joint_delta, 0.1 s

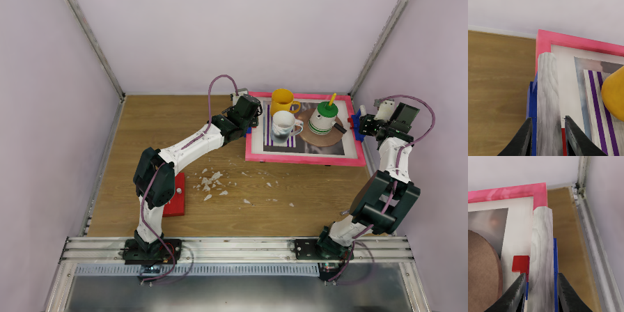R joints -30 89 71 -20 -25 -10, 418 -469 216, 82 0 -57, -8 -99 -13, 16. L joints -44 113 100 -24 -25 -36, 449 -32 220, 81 -20 -55, -5 -96 27, 17. Camera -173 16 950, 51 0 -86, 0 -100 0

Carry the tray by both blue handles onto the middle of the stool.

R500501502491503497520 L501503499499506501519
